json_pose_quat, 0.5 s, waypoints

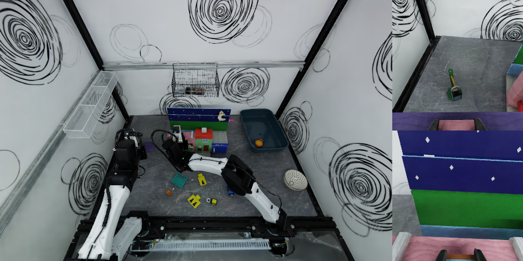R 435 142 175, 98 -4 -19, -3 -100 5, 24. L 305 337 264, 87 21 -44, 21 -98 -5, 28. Camera -128 55 890, 64 0 -77, -1 -100 0
{"right": {"position": [0.435, 0.142, 0.175], "rotation": [0.030, 0.770, 0.003, 0.638], "gripper": 0.024}, "left": {"position": [0.305, 0.337, 0.264], "rotation": [0.077, -0.846, -0.077, -0.522], "gripper": 0.028}}

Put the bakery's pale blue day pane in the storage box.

{"right": {"position": [0.434, 0.141, 0.186], "rotation": [0.002, 0.760, -0.023, 0.650], "gripper": 0.022}, "left": {"rotation": [0.077, -0.845, -0.077, -0.523], "gripper": 0.000}}
